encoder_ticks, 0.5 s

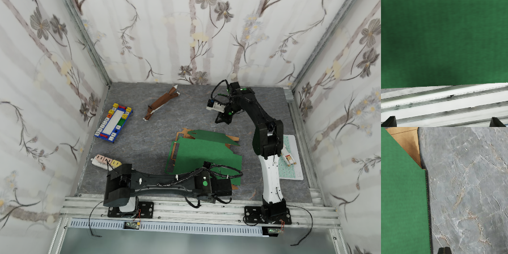R joints 16 139 124 -70 -31 -57, 447 -87 65, -8 51 -85, 95 -22 -22, 0. L joints -84 96 77 -67 -9 -71, 65 -3 109, 16 -3 -99, -23 -97 -1, 81. Camera -122 33 974, 50 2 -86, 4 -100 0
2227,3625,3463,1247,1697,1404,0,1092,3137,2923,1291,1949,1244,81

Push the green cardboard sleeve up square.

2221,3632,3462,1221,1692,1403,0,1092,3137,2923,1291,1949,1244,80
